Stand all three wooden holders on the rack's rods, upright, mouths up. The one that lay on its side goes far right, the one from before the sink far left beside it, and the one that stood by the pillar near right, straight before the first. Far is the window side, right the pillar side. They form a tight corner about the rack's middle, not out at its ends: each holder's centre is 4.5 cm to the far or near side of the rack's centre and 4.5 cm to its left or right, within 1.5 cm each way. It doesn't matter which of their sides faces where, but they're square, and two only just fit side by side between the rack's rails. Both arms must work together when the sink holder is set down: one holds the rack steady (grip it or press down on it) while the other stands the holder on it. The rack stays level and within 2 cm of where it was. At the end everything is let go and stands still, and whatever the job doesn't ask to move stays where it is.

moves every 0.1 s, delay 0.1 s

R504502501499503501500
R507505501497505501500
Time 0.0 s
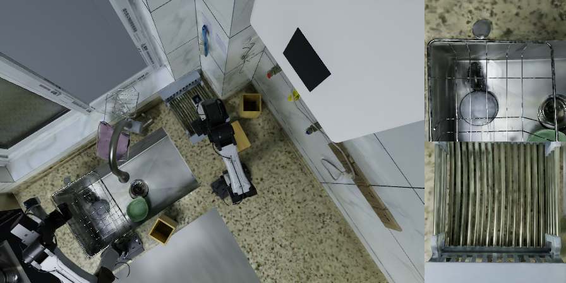C583 R496804312472588537582502558095 L348806216476588540584499554095

R516511502494512503500
R523515502491518505500
R531521501488525508493
R534522498487529511493
R534523495486532513493
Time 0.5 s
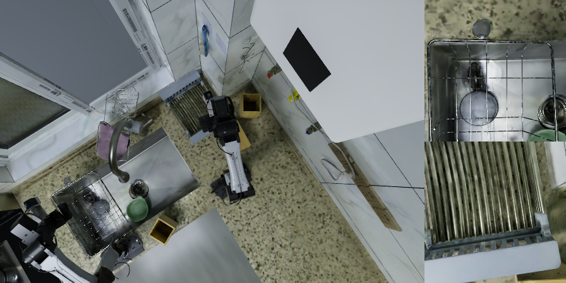C583 R508811314478592533593510534088 L348806216476588540584499554095

R532521493487533514500
R530519490488533515494
R529519488489533515495
R527518486489533515494
R525517486490533516500
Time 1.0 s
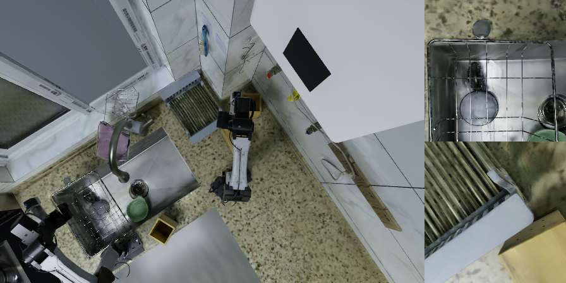C583 R523821310478594527596526486080 L348806216476588540584499554095

R523516485490533516494
R522517483490534516500
R519516482491534516494
R517516480492534517500
R515514480492534517494
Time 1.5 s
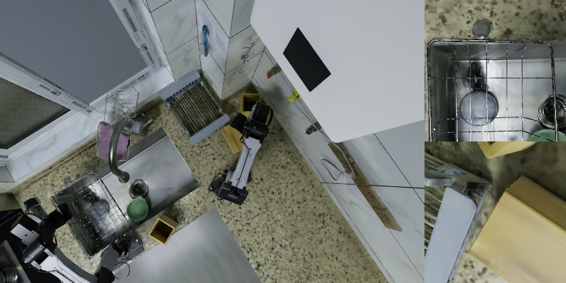C583 R536830304474594524573535441071 L348806216476588540584499554095

R514513481493534517500
R511513481493533517494
R509513480493533518500
R508512480494534518495
R506512481494534518500
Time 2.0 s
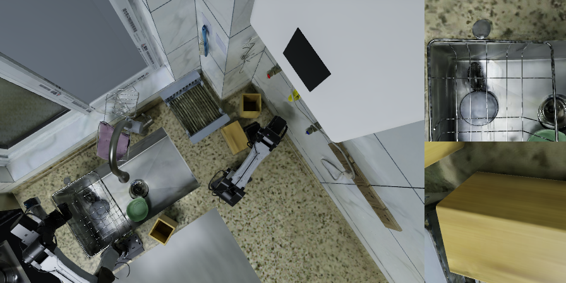C583 R544837296468591527531537412063 L348806216476588540584499554095

R504511481495534518494
R502510482496534519495
R502509483496534519494
R500509484497534519500
R499509485497534519495
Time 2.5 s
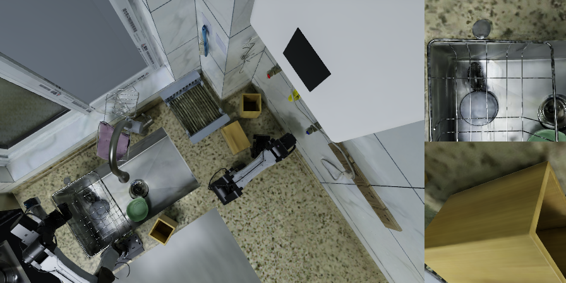C583 R548843287465586536481531407054 L348806216476588540584499554095

R497508485498534520500
R497507487499534520494
R496506488499534520500
R495506490500534520494
R495505491500534521500
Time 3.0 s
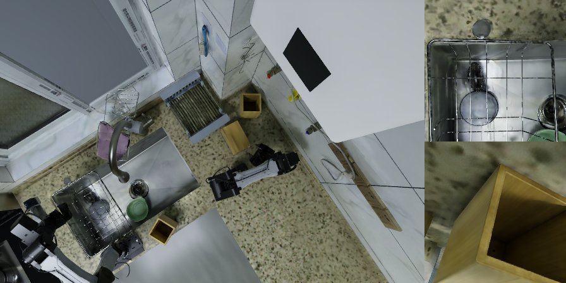C583 R550848280466580549436518426046 L348806216476588540584499554095

R494504493501531519500
R494502495502528518500
R494500498502521514500
R494498500502515512500
R494497502502509508500
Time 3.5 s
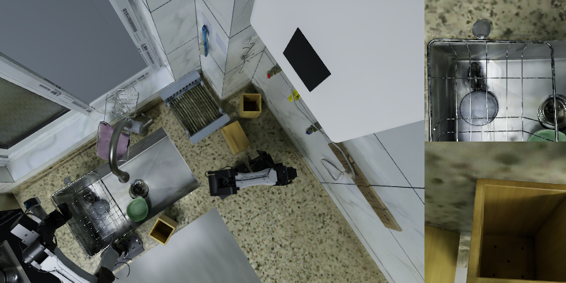C583 R550851277471575559413504451044 L348806216476588540584499554095

R494496503502506506500
R493496503502503505500
R494496503502502504500
R493496502502502504500
R493496502502502504500
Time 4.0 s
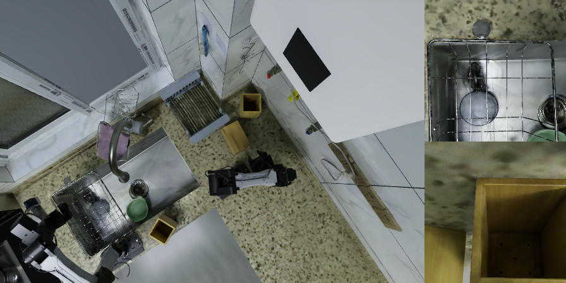C583 R550851277471574560411503454044 L348806216476588540584499554095

R493497502502501504500
R494497501501501504500
R495498500501501503500
R497499500
R498499500
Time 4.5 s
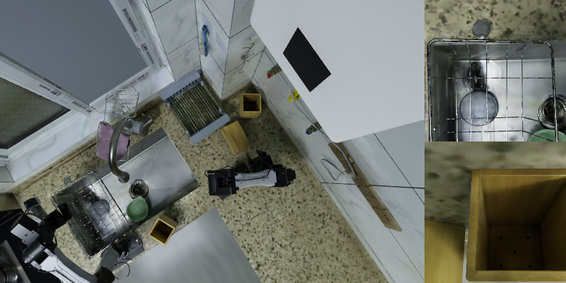C583 R548850278470572562410501456044 L348806216476588540584499554095

hold
hold
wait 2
R501504502
R501509505
R503520512499499499500
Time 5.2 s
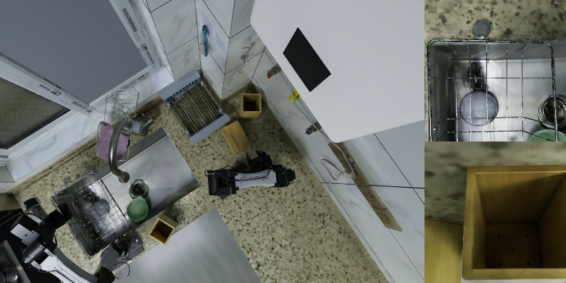C583 R548850278469572562410499456044 L348806216476588540584499554095

R505529518
R508532522500499497500
R511530521501501497500
R514525519501502496500
R514520516501503496500
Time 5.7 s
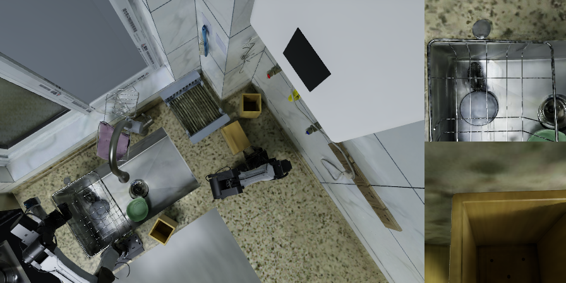C583 R545861284465572560412497452044 L348806216476588540584499554095

R512516515501502496500
R509514513501502496500
R508512511502501496500
R507511510502501497500
R507509510501501497500
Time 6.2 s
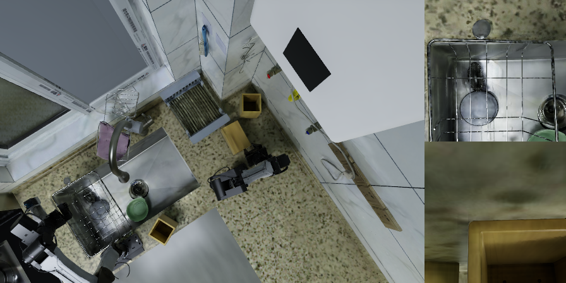C583 R546866288467572560412498453044 L348806216476588540584499554095

R506508508
R505507508
R504507507
R504506506
R505504505
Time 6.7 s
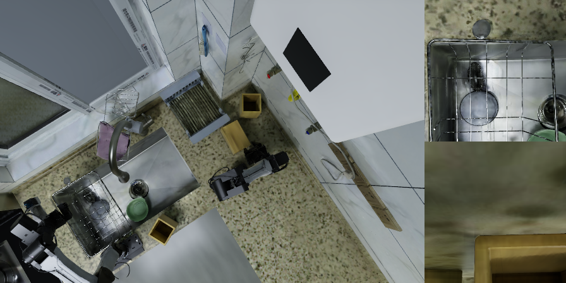C583 R546868289467573560411498454044 L348806216476588540584499554095

R505503504
R504502503
R504502503
R504502503
R503502503
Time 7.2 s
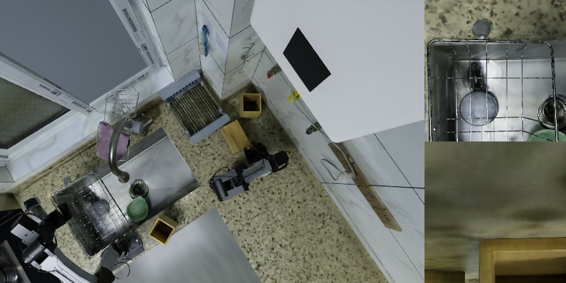C583 R546868290468573561411499454044 L348806216476588540584499554095

R502502502
hold
hold
hold
hold
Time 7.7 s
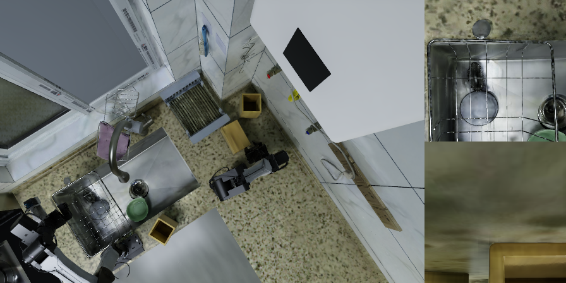C583 R547869290469573561411501454044 L348806216476588540584499554095

hold
R500500500500500500460
R500500500500500500460
R500500500500500501479
R500500499500500500494
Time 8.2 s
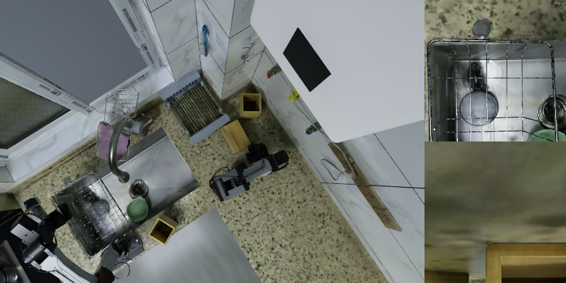C583 R547869290469573561411501454007 L348806216476588540584499554095

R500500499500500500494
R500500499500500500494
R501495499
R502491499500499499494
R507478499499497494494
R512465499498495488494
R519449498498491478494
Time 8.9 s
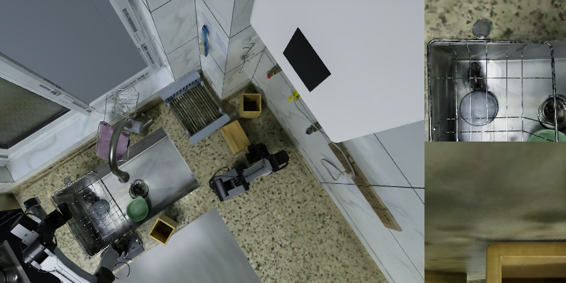C583 R549866290471575559412503453007 L348806216476588540584499554095

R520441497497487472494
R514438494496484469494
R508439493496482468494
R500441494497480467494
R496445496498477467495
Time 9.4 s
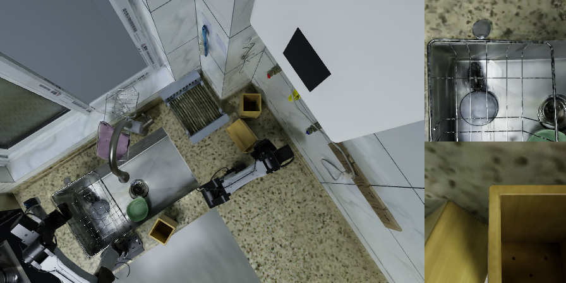C583 R555841291492582556430536438000 L348806216476588540584499554095

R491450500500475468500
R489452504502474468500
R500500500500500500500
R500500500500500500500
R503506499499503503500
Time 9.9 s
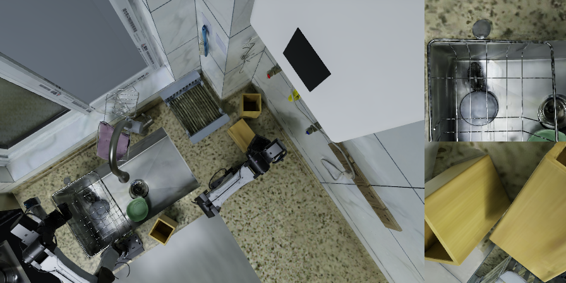C583 R551831291497582557451549428000 L348806216476588540584499554095

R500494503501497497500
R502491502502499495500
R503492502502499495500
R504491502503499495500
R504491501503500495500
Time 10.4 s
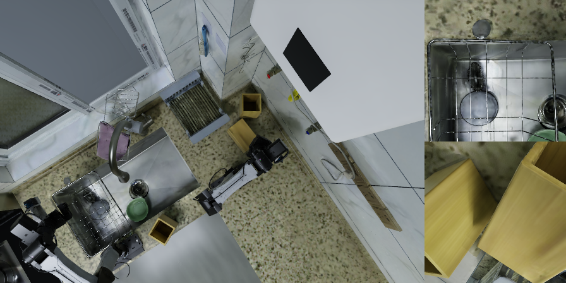C583 R550832292494583556452546426000 L348806216476588540584499554095

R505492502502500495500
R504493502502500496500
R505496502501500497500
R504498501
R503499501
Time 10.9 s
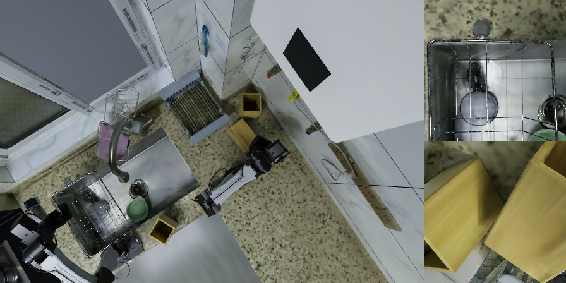C583 R550830292496582557453549427000 L348806216476588540584499554095

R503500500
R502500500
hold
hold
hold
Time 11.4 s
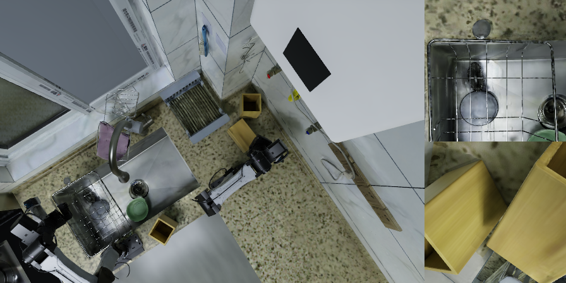C583 R551830292498582557454550427000 L348806216476588540584499554095

R502505498499501502514
R503509495497502504506
R505520489494503510507
R505529483491504516500
R500539475490506525515
R492545470490506532511
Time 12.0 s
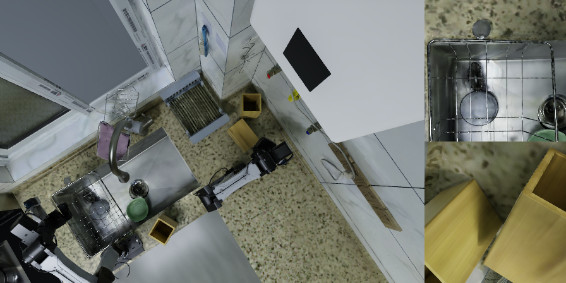C583 R557836288494585552444540427015 L348806216476588540584499554095

R483541469494507536516
R477534471498507537511
R474522477503507534513
R472514483505506531508
R473506491506504525507
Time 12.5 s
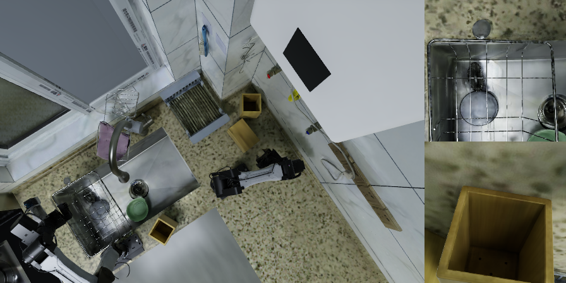C583 R557850276470582549425511435037 L348806216476588540584499554095

R474501496506503521500
R476497499505502516500
R478496501504502513500
R479496502503501512500
R479496502502501512500
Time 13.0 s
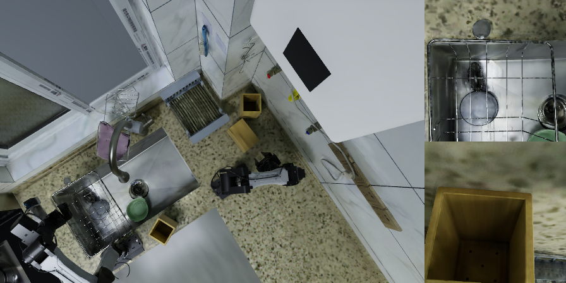C583 R556851274464577552423508436040 L348806216476588540584499554095

R479496502502502512500
R480496502502502512500
R483497502501502510500
R488497501501501507500
R493498501500501504500
